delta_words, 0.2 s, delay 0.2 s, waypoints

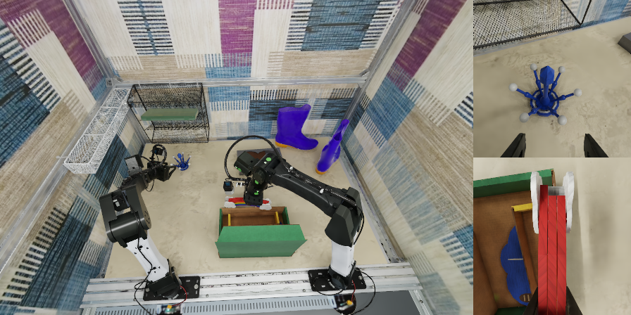R 42 721 366, -22 98 0, 11 3 99, 17. L -329 771 578, 42 50 75, 89 -9 -44, 51. Camera 878, -1 77 63, 100 1 0

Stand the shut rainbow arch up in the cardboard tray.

R right 33 down 38 near 29 tipaway 1 ccw 8 tipright 9 close 17 L left 5 up 15 away 8 tipaway 7 cw 1 tipleft 2 close 1
